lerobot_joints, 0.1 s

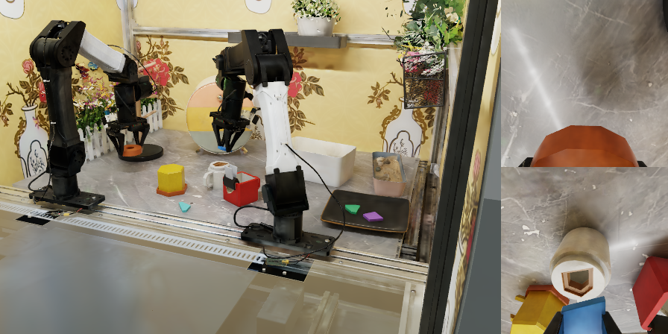R joints 41 114 98 -70 -10 60, 284 -28 123, -6 16 -98, -33 -94 -13, 29. L joints -5 90 60 -60 0 -76, 265 285 84, 0 0 -100, 95 -30 0, 68. Camera -887 -568 528, 87 34 -34, 37 -93 0
{"right_j1.pos": 40.5, "right_j2.pos": 114.0, "right_j3.pos": 97.8, "right_j4.pos": -70.5, "right_j5.pos": -9.8, "right_j6.pos": 60.0, "right_grip.pos": 31, "left_j1.pos": -5.0, "left_j2.pos": 90.2, "left_j3.pos": 60.1, "left_j4.pos": -59.7, "left_j5.pos": 0.4, "left_j6.pos": -76.4, "left_grip.pos": 72}

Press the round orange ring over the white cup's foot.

{"right_j1.pos": 41.3, "right_j2.pos": 114.2, "right_j3.pos": 98.2, "right_j4.pos": -70.2, "right_j5.pos": -11.4, "right_j6.pos": 61.4, "right_grip.pos": 23, "left_j1.pos": -5.0, "left_j2.pos": 90.2, "left_j3.pos": 60.1, "left_j4.pos": -59.7, "left_j5.pos": 0.4, "left_j6.pos": -76.4, "left_grip.pos": 60}
